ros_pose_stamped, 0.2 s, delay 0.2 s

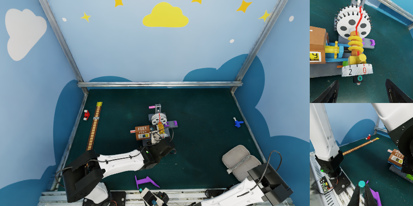R 0 112 210, 66 70 -26, 74 -67 6, 9. L 263 18 122, 76 -25 -61, 2 -91 40, 76. Camera -112 78 906, 63 -3 -78, -2 -100 2
right_pose: {position: {x: 0.0004, y: 0.1118, z: 0.2098}, orientation: {x: -0.720, y: -0.337, z: -0.565, w: 0.221}}
right_gripper: {position: 0.0089}
left_pose: {position: {x: 0.2632, y: 0.0185, z: 0.1219}, orientation: {x: 0.891, y: 0.095, z: 0.404, w: 0.184}}
left_gripper: {position: 0.0761}

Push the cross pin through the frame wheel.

right_pose: {position: {x: 0.0002, y: 0.1121, z: 0.2098}, orientation: {x: -0.720, y: -0.337, z: -0.565, w: 0.222}}
right_gripper: {position: 0.0000}
left_pose: {position: {x: 0.2618, y: 0.0251, z: 0.1190}, orientation: {x: 0.883, y: 0.020, z: 0.420, w: 0.209}}
left_gripper: {position: 0.0764}
